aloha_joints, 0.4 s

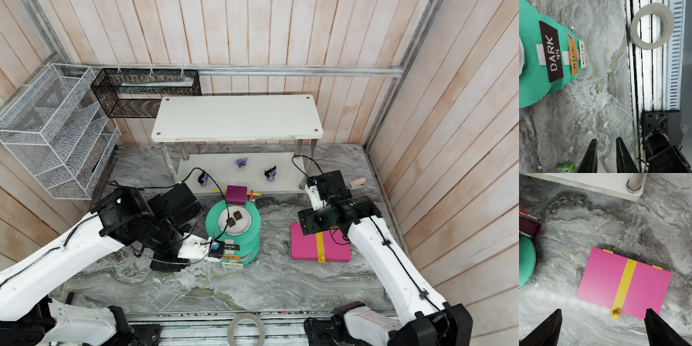R joints 15 67 60 -56 1 0, 268 -237 185, 42 10 -90, 24 -97 0, 77. L joints -54 79 90 -91 5 42, 128 102 257, 3 -19 -98, -99 12 -5, 16. Camera -118 -57 882, 63 -2 -78, -2 -100 1
[-0.946, 1.373, 1.566, -1.590, 0.083, 0.733, 0.17, 0.255, 1.177, 1.054, -0.982, 0.020, 0.006, 0.83]

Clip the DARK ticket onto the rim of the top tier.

[-0.930, 1.302, 1.477, -1.594, 0.092, 0.739, 0.18, 0.255, 1.177, 1.054, -0.982, 0.020, 0.006, 0.84]
